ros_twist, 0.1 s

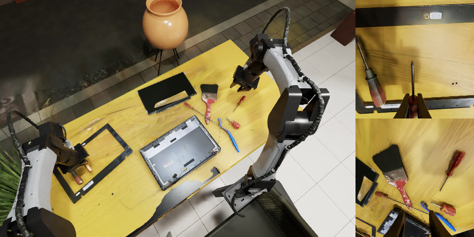R 353 -475 130, 18 17 -97, -82 -52 -25, 34. L 441 221 50, 0 -4 -100, 17 -98 3, 12. Camera 117 -23 792, 34 -22 -91, -54 -84 0

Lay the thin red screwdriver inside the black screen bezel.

right_twist: {linear: {x: -0.014, y: -0.153, z: -0.116}, angular: {x: -0.44, y: 0.03, z: -0.35}}
right_gripper: {position: 0.034}
left_twist: {linear: {x: -0.001, y: -0.002, z: -0.021}, angular: {x: 0.00, y: 0.04, z: 0.00}}
left_gripper: {position: 0.000}
